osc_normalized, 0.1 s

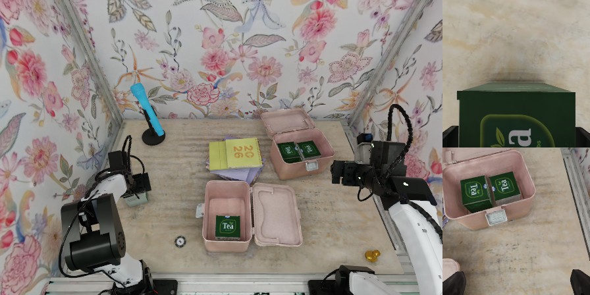R 296 -323 258, 70 -4 -71, -6 -100 0, 92. L 341 403 63, 42 14 -90, 31 -95 0, 92. Camera -128 67 886, 63 0 -78, 0 -100 0

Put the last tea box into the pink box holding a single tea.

[0.001, -0.003, 0.004, -0.001, 0.000, -0.005, -1.00, 0.000, 0.000, 0.000, 0.000, 0.000, 0.000, -0.99]
